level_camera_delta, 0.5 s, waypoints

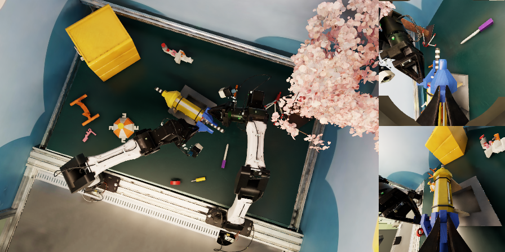R 89 1244 225, -92 35 19, 40 69 60, 12. L 26 1243 150, 76 60 24, -38 72 -59, 12. Camera 1404, 0 99 13, 100 0 0

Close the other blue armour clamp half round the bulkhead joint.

R500500500500500500488 L501501502500500501488
